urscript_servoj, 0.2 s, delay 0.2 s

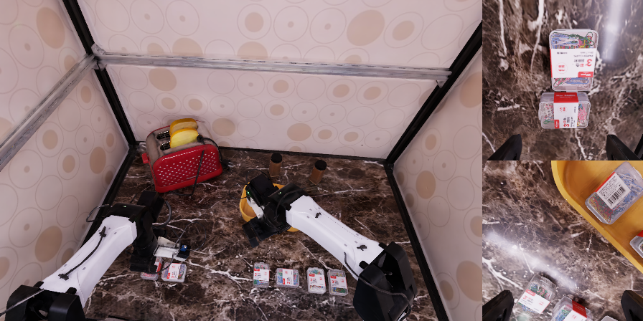R joints 42 111 96 -64 2 8, 309 -31 120, 16 11 -98, 56 -83 0, 94. L joints -5 78 54 -67 -1 86, 207 290 92, -3 1 -100, -100 0 3, 74. Camera -44 24 859, 65 4 -76, 8 -100 2
servoj([0.7403, 1.9420, 1.6740, -1.1134, 0.0306, 0.1345]) # right
rq_move(1) # right
servoj([-0.0951, 1.3694, 0.9454, -1.1744, -0.0180, 1.4937]) # left
rq_move(53) # left

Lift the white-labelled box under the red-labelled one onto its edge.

servoj([0.6579, 2.2345, 2.1353, -1.3327, 0.1318, 0.6671]) # right
rq_move(52) # left
